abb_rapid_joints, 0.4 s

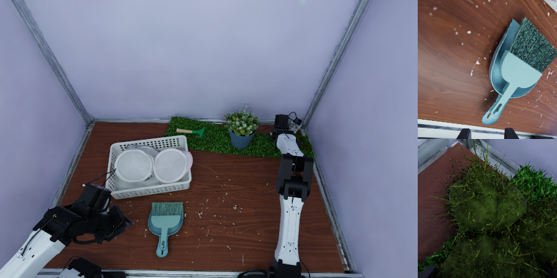R joints -7 149 122 -27 27 30, 607 -462 23, 46 -52 -72, -74 -67 2, 90. L joints -24 48 44 -64 13 -62, 146 200 135, 25 -35 -90, 53 -73 43, 29. Camera -107 -77 907, 63 1 -77, 2 -100 0
T_ROB_R: MoveAbsJ [-7.3,148.6,122.1,-27.4,27.2,30.5], vmax, fine, tool0;
T_ROB_R: g_MoveTo 89.7;
T_ROB_L: MoveAbsJ [-23.7,48.3,43.8,-64.2,12.9,-62.0], vmax, fine, tool0;
T_ROB_L: g_MoveTo 29.1;

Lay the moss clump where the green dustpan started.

T_ROB_R: MoveAbsJ [-7.2,148.2,121.6,-27.3,26.9,30.4], vmax, fine, tool0;
T_ROB_R: g_MoveTo 69.9;
T_ROB_L: g_MoveTo 29.8;
